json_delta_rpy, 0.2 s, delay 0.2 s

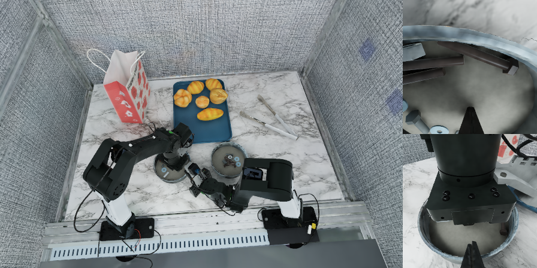R 193 72 51, 67 68 -29, 71 -71 -3, 0. L 237 123 16, -1 1 -100, -62 -78 0, 0. Camera -142 14 935, 50 -1 -87, -6 -100 -2

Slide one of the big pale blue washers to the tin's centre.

{"left": {"position": {"x": 26.9, "y": 16.1, "z": 11.0}, "rotation": {"roll": 1.3, "pitch": -2.3, "yaw": -4.9}}}
